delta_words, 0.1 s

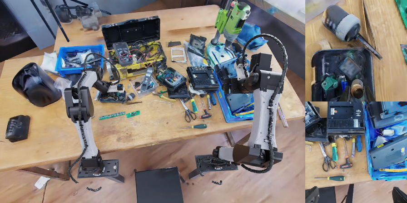R 356 679 437, -3 88 47, 100 1 4, 93. L -245 948 547, 47 88 -5, -6 -3 -100, 19. Camera 989, -1 88 48, 100 1 0

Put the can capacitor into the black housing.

R right 0 L left 1 down 7 away 1 tipaway 0 open 11
